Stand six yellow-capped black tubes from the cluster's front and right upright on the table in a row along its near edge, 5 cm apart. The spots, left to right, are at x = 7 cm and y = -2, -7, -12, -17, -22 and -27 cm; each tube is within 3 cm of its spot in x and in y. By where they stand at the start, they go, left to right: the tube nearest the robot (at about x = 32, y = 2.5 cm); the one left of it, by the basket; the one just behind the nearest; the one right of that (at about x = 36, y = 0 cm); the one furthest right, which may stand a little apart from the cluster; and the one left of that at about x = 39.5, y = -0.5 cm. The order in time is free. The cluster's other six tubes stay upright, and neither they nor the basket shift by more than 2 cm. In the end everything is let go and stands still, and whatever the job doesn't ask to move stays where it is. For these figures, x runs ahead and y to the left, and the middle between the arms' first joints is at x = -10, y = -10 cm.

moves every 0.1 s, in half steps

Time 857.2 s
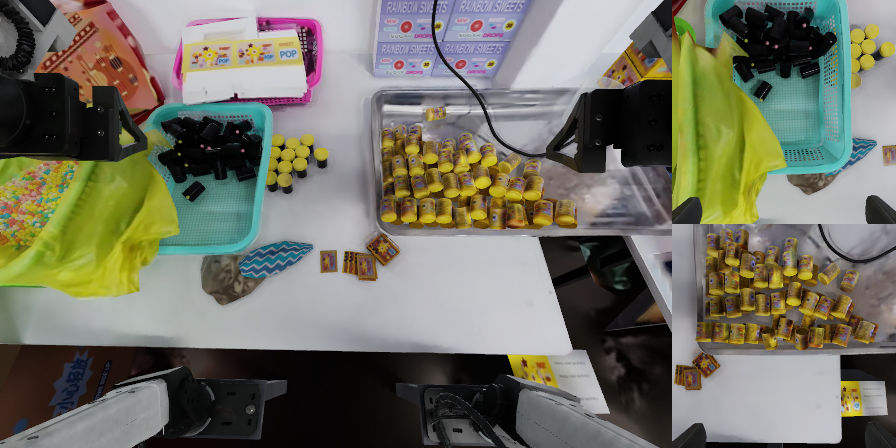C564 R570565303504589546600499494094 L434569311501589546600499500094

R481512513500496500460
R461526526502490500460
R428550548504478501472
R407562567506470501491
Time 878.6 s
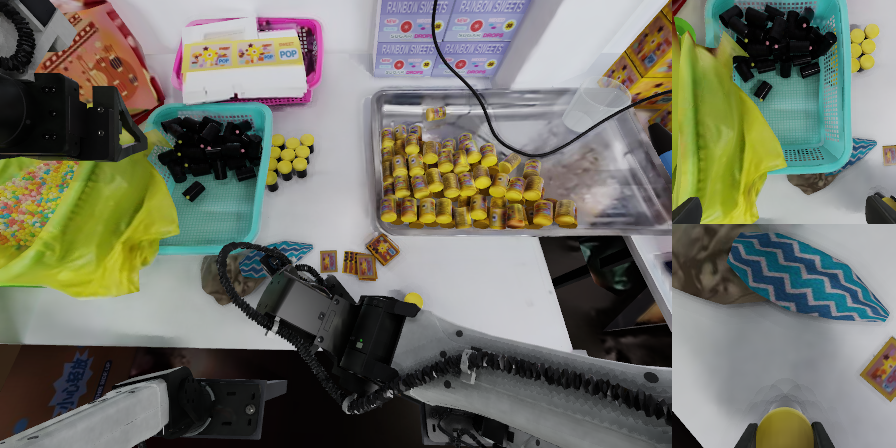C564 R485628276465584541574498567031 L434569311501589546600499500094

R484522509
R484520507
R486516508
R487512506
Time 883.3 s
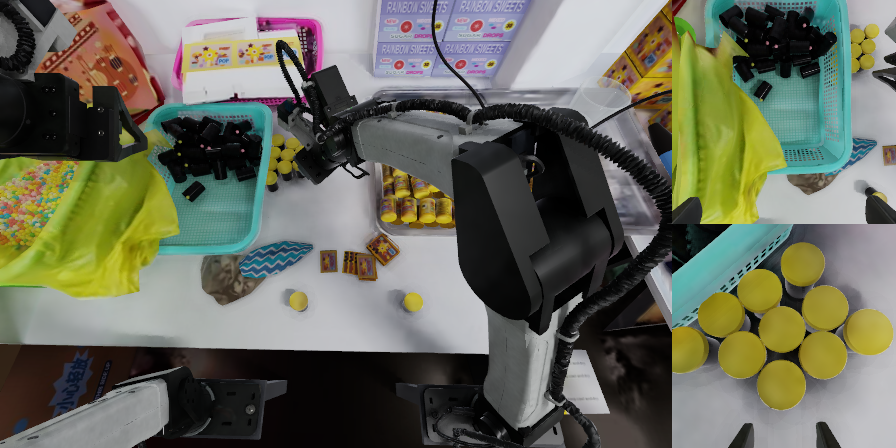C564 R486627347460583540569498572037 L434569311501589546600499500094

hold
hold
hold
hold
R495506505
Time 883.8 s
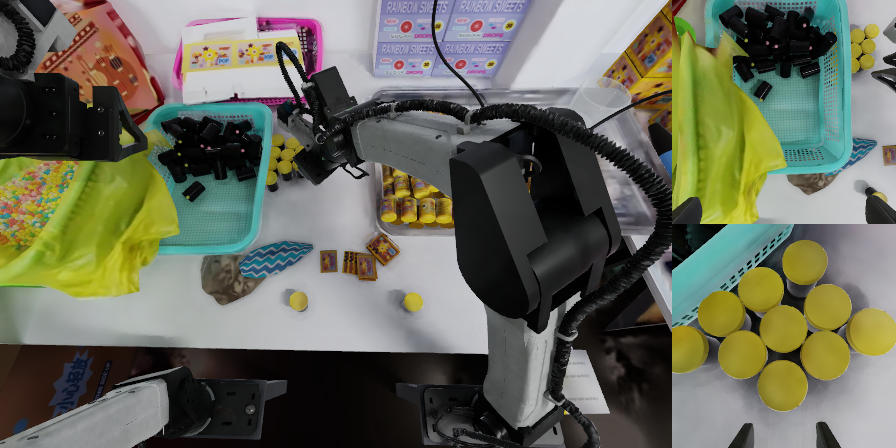C564 R485627347460583540569498573037 L434569311501589546600499500094

R488512508
R484516511
R482518511
R484512511
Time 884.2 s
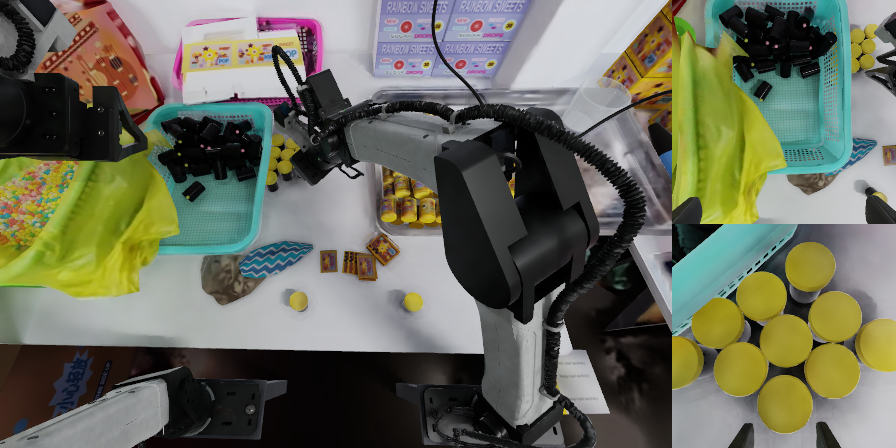C564 R483630348460583539568498573037 L434569311501589546600499500094

R488508512
R492504511
R492504509
R494504509
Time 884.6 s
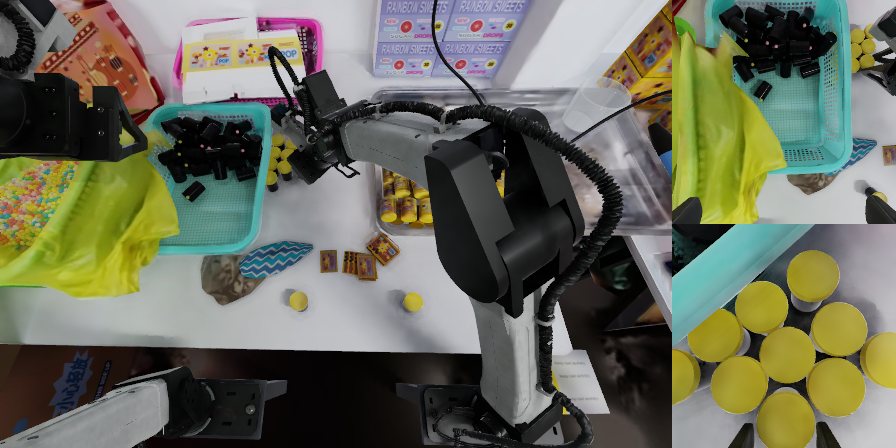C564 R482631349460583539568498574037 L434569311501589546600499500094

R495504507
R495506507
R497506506
R497504504
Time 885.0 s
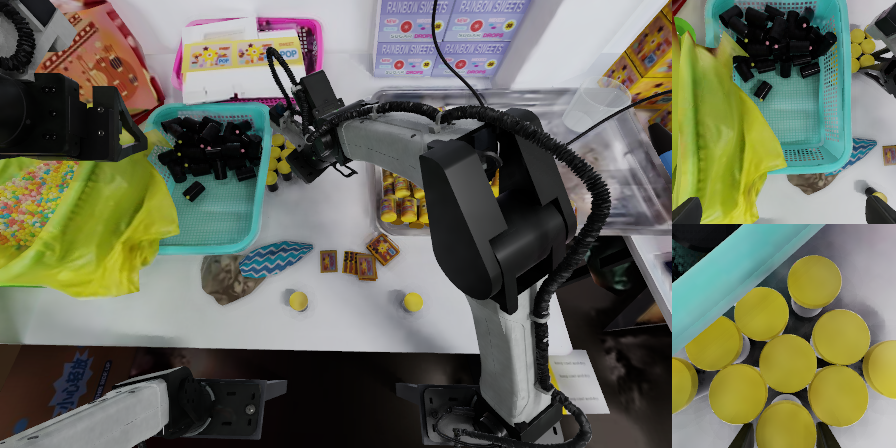C564 R481631350460583539567498574037 L434569311501589546600499500094

R499502504
hold
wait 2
R500500502500504500488
R499500504500504500488
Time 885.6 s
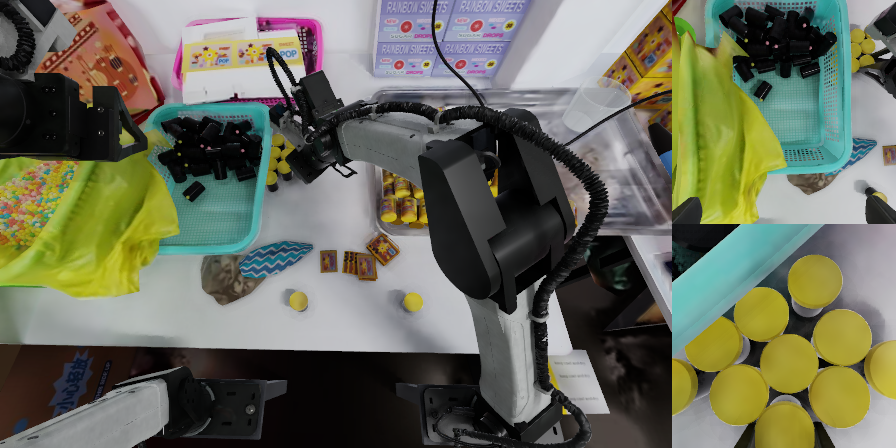C564 R481631350460583539568499573031 L434569311501589546600499500094

R501500504500502500493
R502498502500502500494
R509488494500502500494
R517478487500500500504
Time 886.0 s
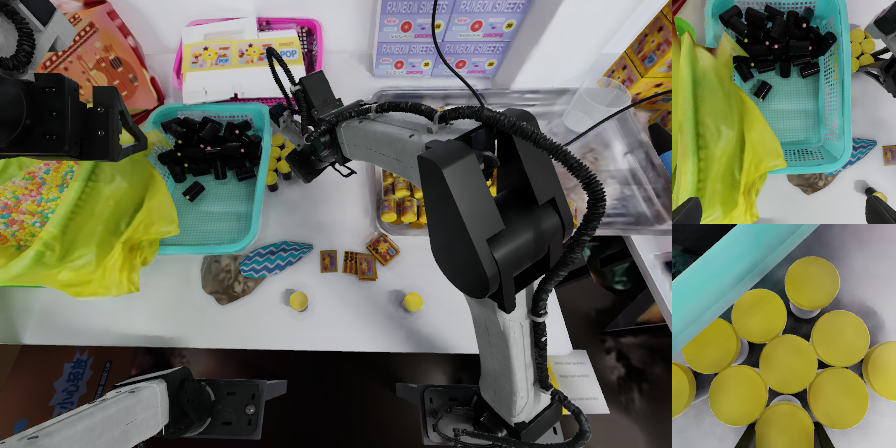C564 R481631351460583539569499573031 L434569311501589546600499500094

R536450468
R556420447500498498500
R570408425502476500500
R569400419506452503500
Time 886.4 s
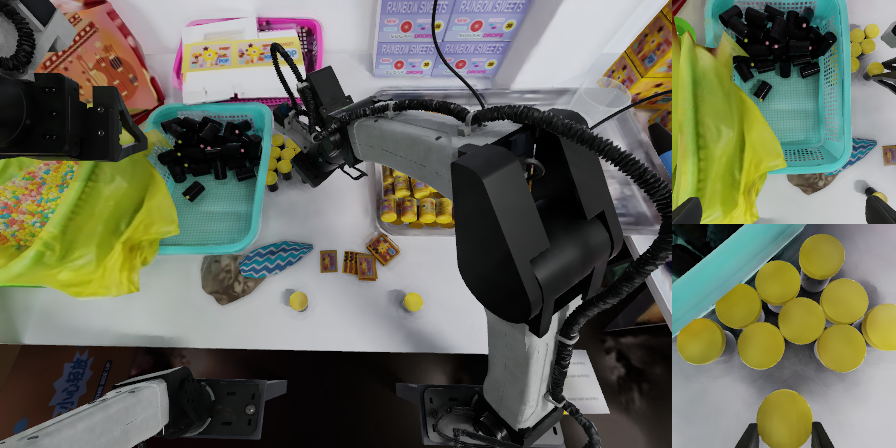C564 R486624343459584537565499576028 L434569311501589546600499500094

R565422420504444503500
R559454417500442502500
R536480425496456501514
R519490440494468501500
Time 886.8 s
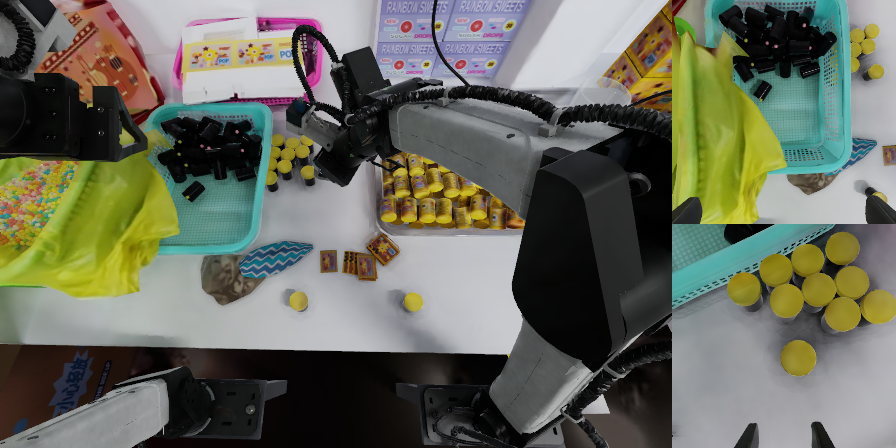C564 R494618337453583529549497587035 L434569311501589546600499500094

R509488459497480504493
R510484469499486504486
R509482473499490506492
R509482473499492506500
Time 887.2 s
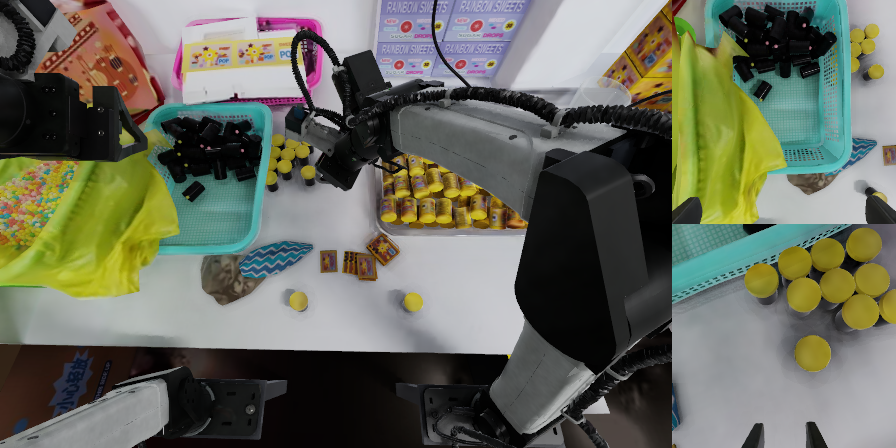C564 R494618334451583526544498590025 L434569311501589546600499500094

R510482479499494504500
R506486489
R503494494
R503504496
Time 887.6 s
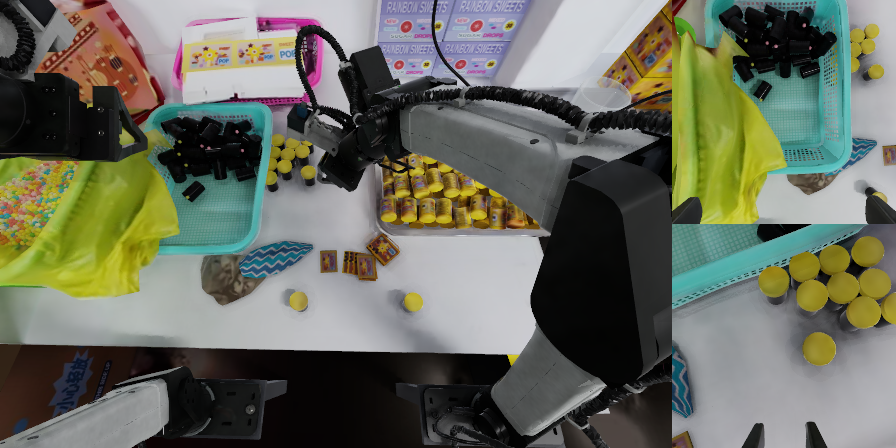C564 R495615332449582525542498591025 L434569311501589546600499500094

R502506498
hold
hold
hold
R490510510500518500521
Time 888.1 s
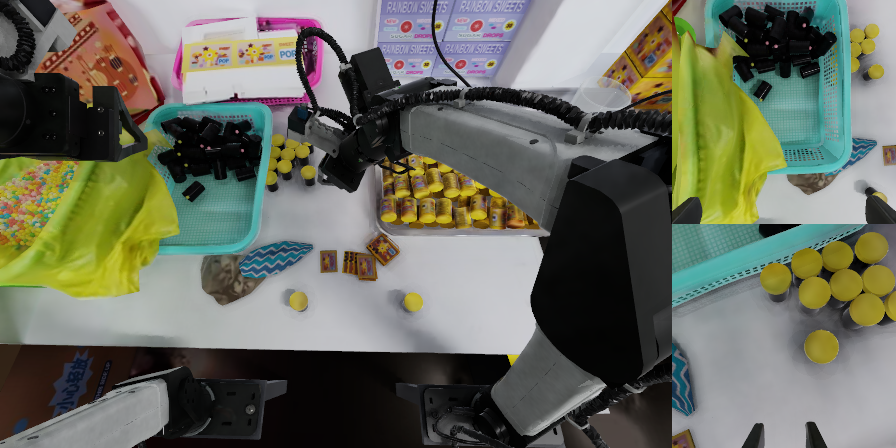C564 R495615332449583525542499591030 L434569311501589546600499500094

R478518520500534500521
R477526528500556500511
R473524538504570499500
R476524543506580499500
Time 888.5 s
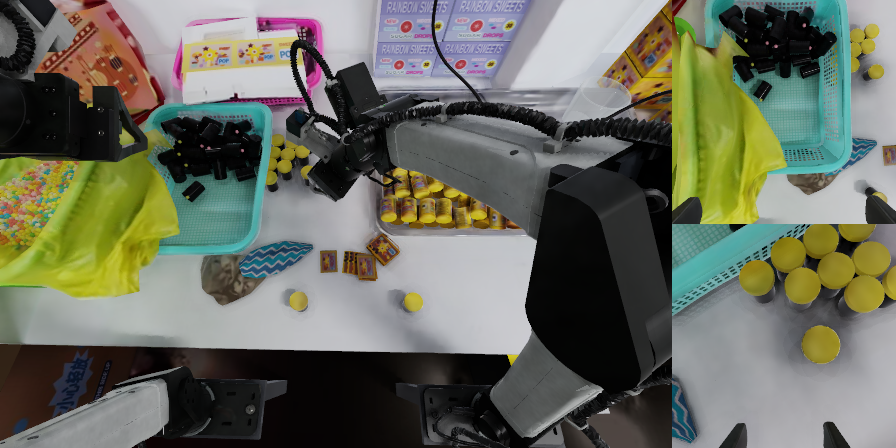C564 R492620332457584531560502580045 L434569311501589546600499500094

R483522548508588499500
R486526554510592500500
R490534555511594498500
R491544553509572497500
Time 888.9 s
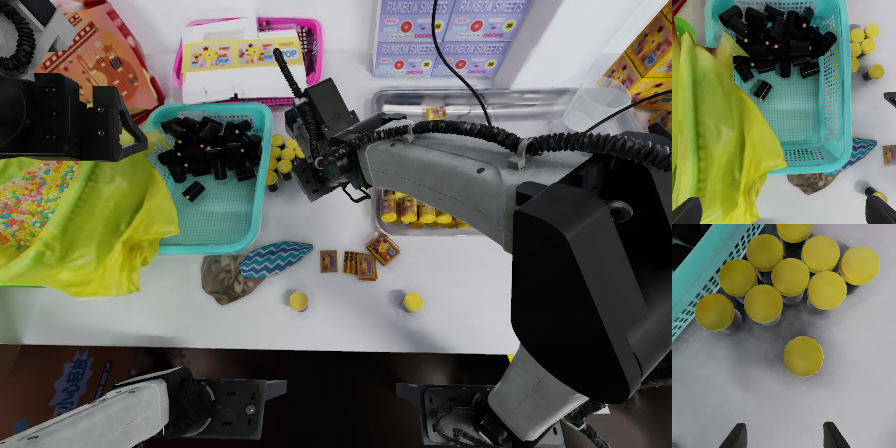C564 R488621335469584544583501556045 L434569311501589546600499500094

R493546552509550497500
R493522550512532500500
R489500549516522503500
R486488544516514503500
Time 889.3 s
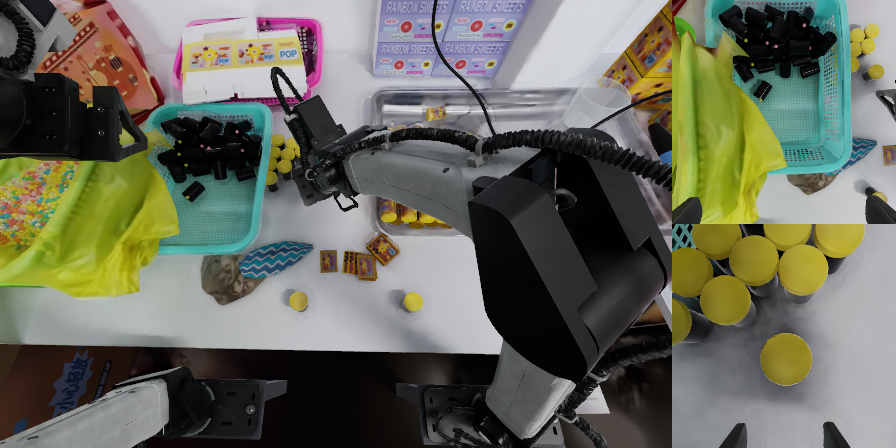C564 R489628337479586546591500541045 L434569311501589546600499500094

R485490540514512502500
R485494536512510500500
R488496534512510500500
R489500527510508500500
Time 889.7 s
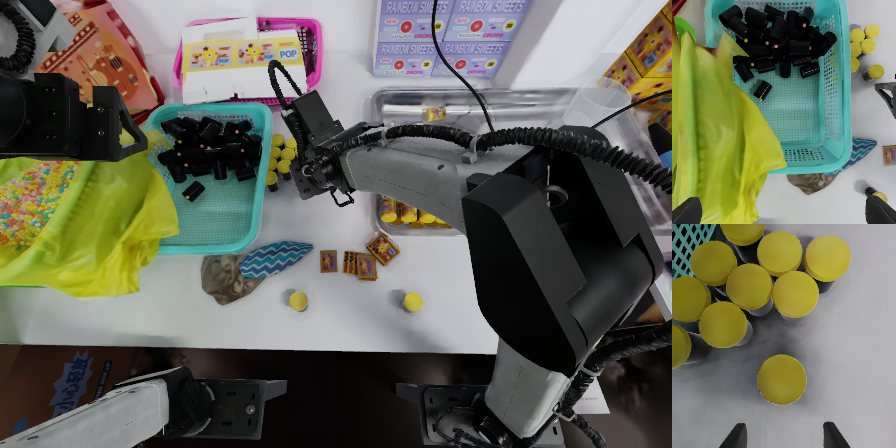C564 R488627340480584550592499538045 L434569311501589546600499500094

R493500515506504499500
R495500507
R497498504
hold
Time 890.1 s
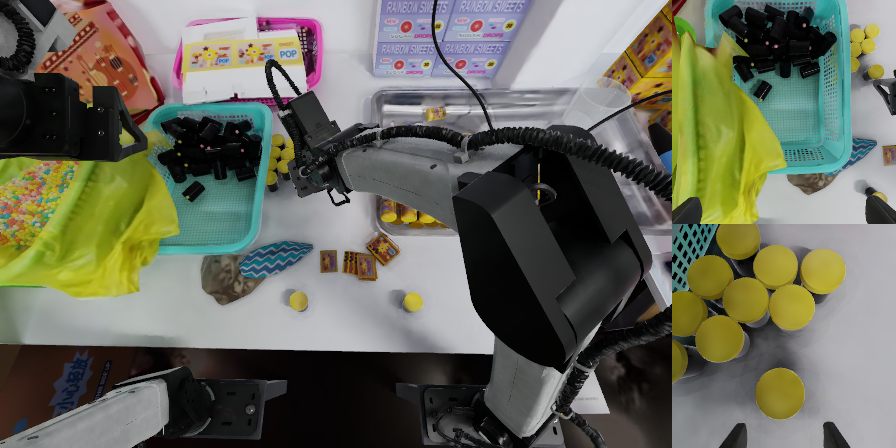C564 R487627342481583553593498537045 L434569311501589546600499500094

hold
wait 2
R495508505
R490514512
R487518516
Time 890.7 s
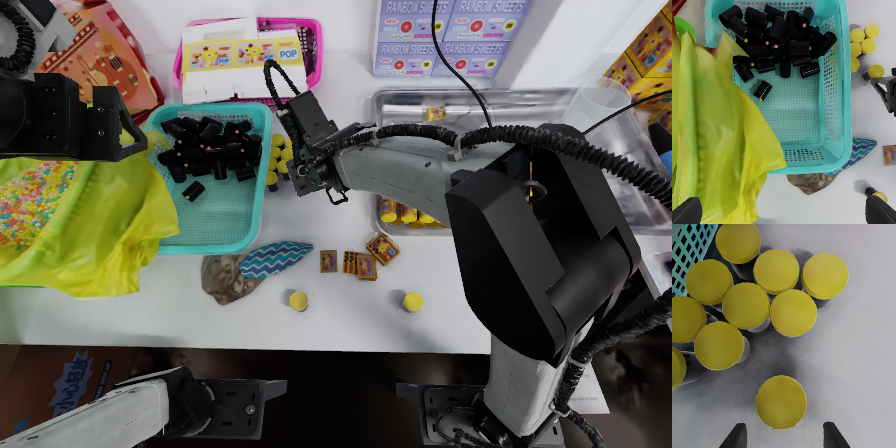C564 R487628343481583553593498537045 L434569311501589546600499500094

R489518516
R491514515
R493508515
R494506511
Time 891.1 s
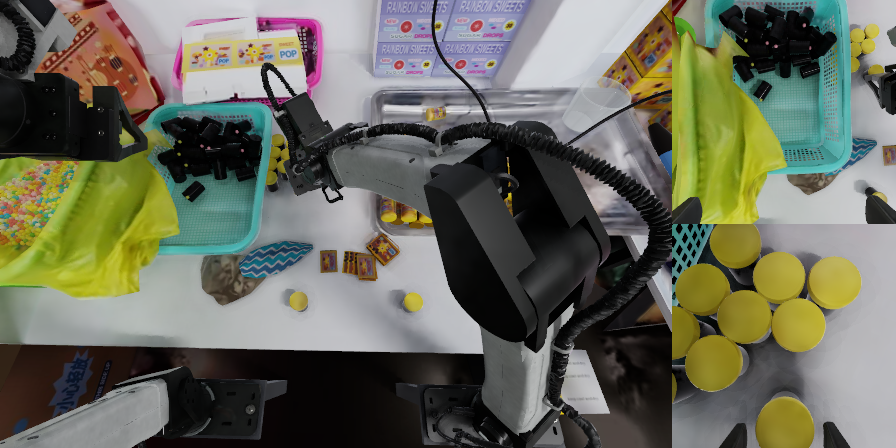C564 R485631345482583552593498537045 L434569311501589546600499500094

R496504511
R498504510
R499504508
R501506506
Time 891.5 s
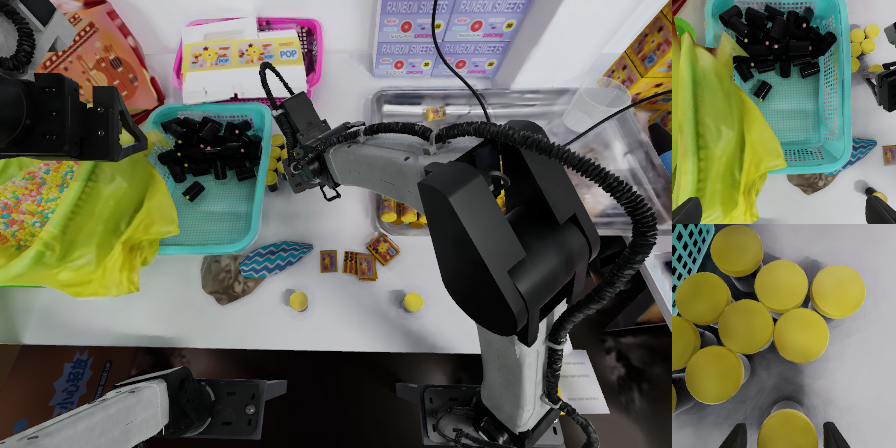C564 R484631346481583552593498537045 L434569311501589546600499500094

R501504506
R501504506
R503502505
R504502503
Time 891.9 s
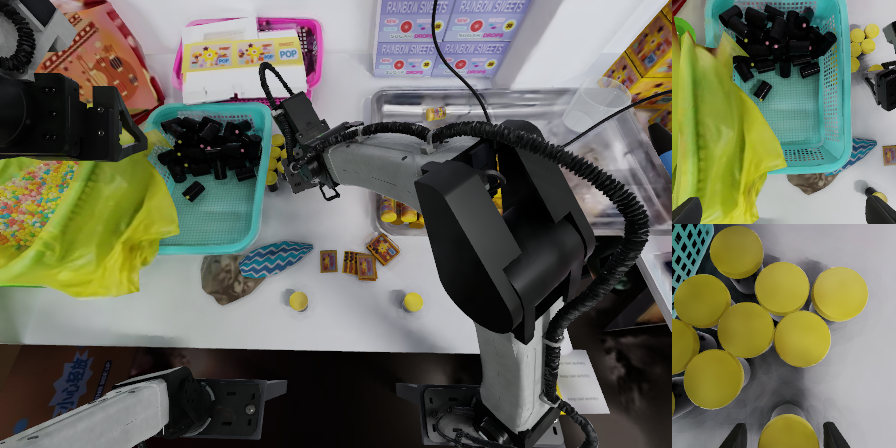C564 R484632347481583552593498537045 L434569311501589546600499500094

R504502503
R504502503
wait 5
R498500500500498500479
R498498500500498500479
R500498500500500500489
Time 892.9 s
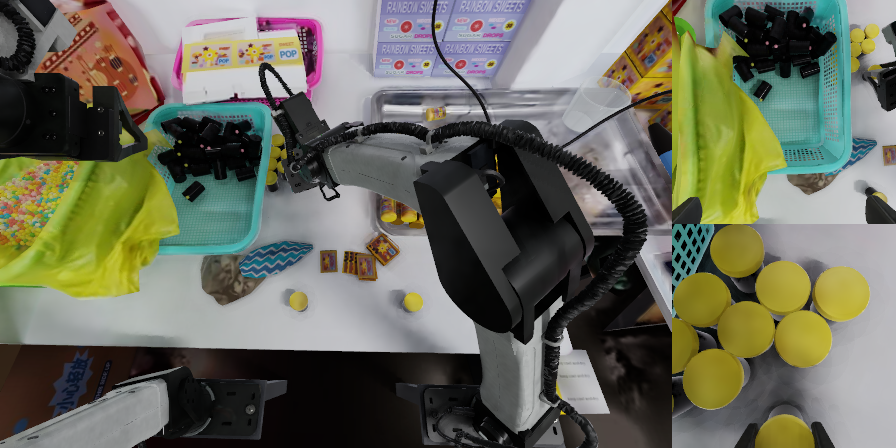C564 R484632347481583552593497537031 L434569311501589546600499500094

R500498500500500500494
R504488491500500500494
R507478481500500500494
R520448457500498500504
R534420433
R550406411500476500500
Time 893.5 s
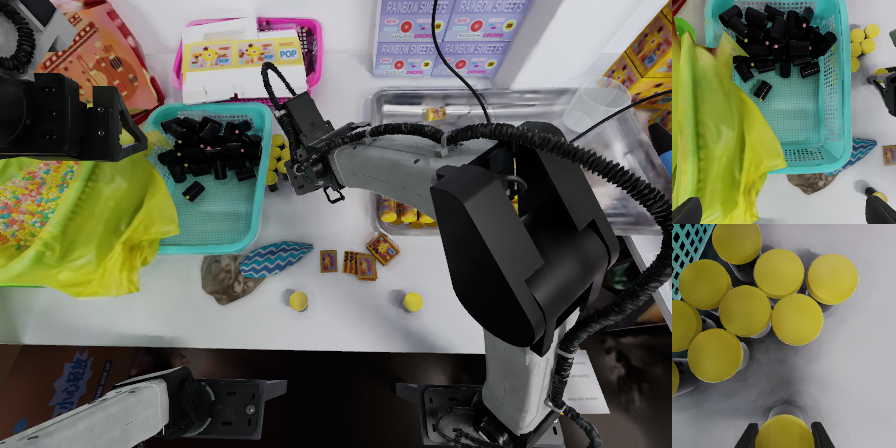C564 R486627343481583552592497538031 L434569311501589546600499500094

R556406404502456502500
R555434406500446500500
R556464410496448497500
R538488434493462495500
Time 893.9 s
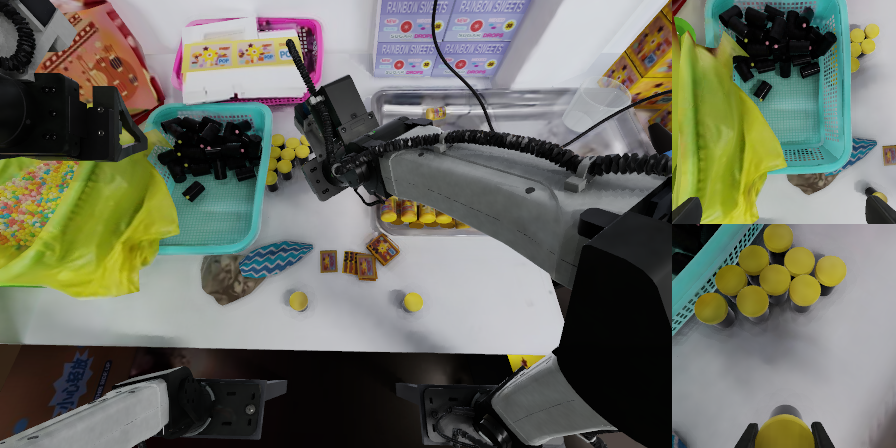C564 R494616332469581549582497557031 L434569311501589546600499500094

R520498447492474497500
R509500461494484499500
R510500467494492499500
R511498470494496499500
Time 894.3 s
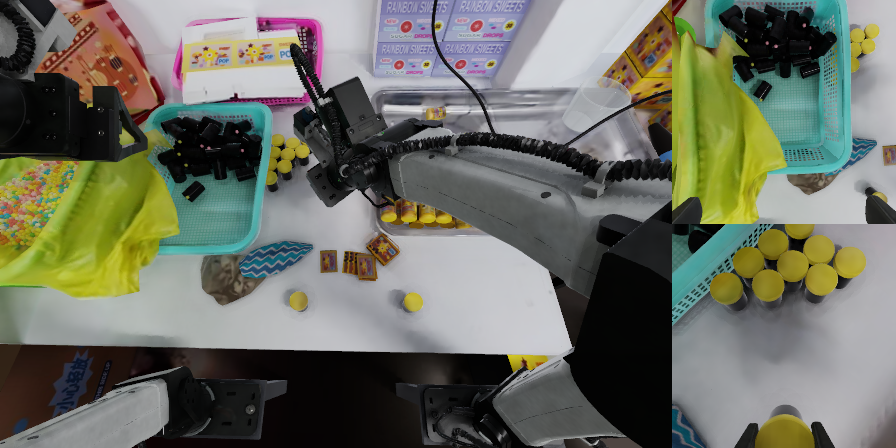C564 R494616330466582546577497563031 L434569311501589546600499500094

R513496472
R512496478
R509496485
R505498495
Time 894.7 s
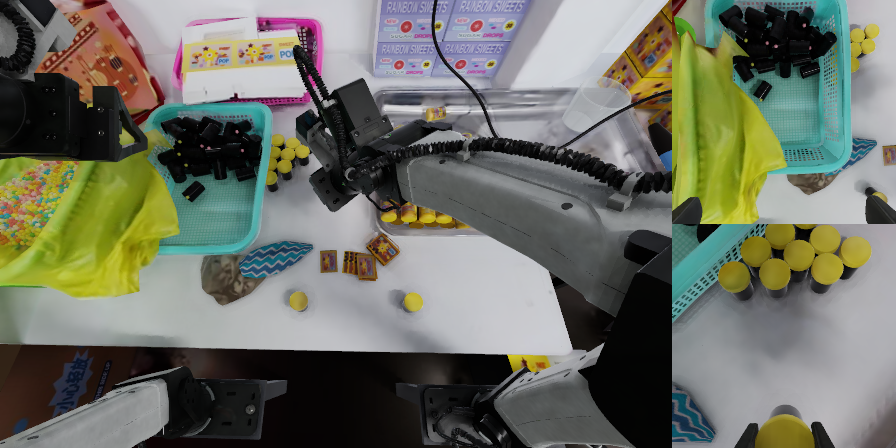C564 R495615327465583544577498564031 L434569311501589546600499500094

R503502496
hold
hold
hold
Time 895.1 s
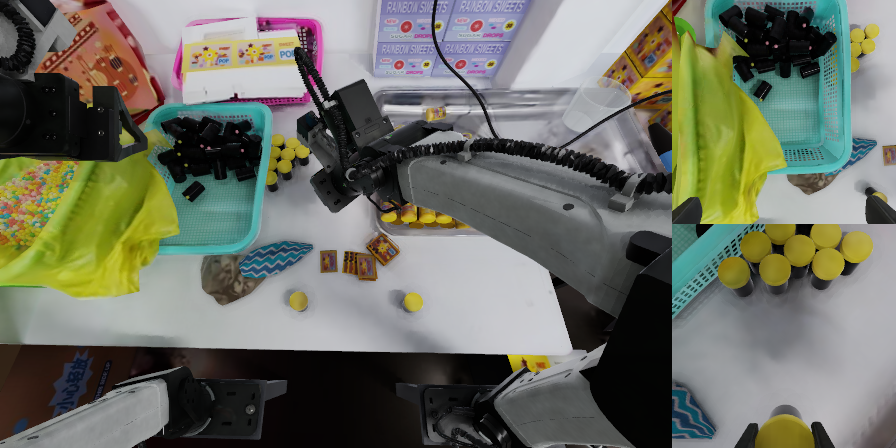C564 R496616327466583544577498564031 L434569311501589546600499500094

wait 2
R516500466502488500500
R533502431502474500500
R545500396502452502500
R544490388505436505500
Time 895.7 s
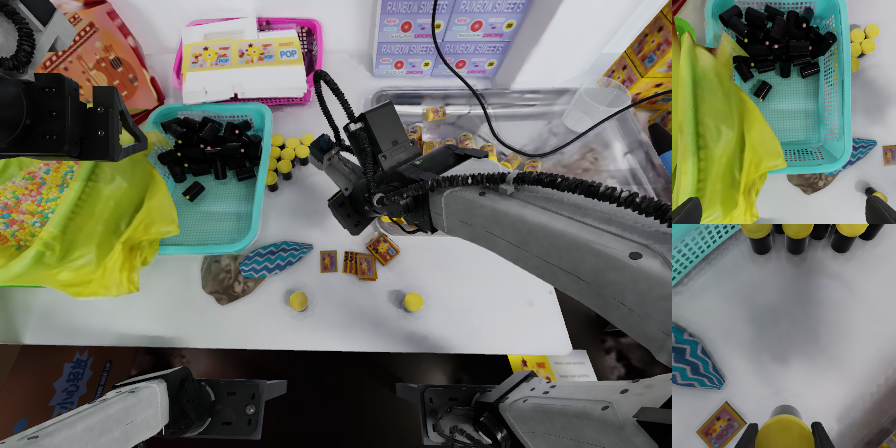C564 R503617315461584538569499573031 L434569311501589546600499500094

R542492379503424505500
R542502367502416502500
R545508351500420500500
R549512338498428500500
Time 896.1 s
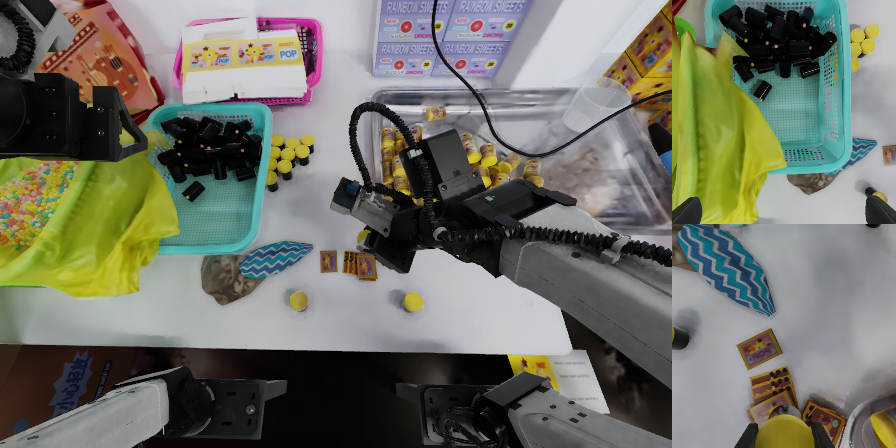C564 R512615299450582527544497590031 L434569311501589546600499500094

R545528350496448501500
R539546371494466501500
R523564415492480501500
R509568449492488501500
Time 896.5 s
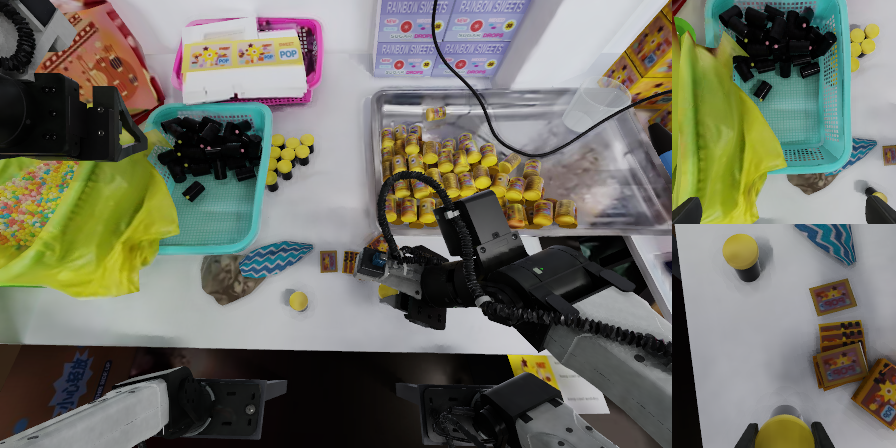C564 R520621278446583518526496596031 L434569311501589546600499500094

R497554481493492503500
R492542501499494504500
R488528508503496507500
R488524508503496505500
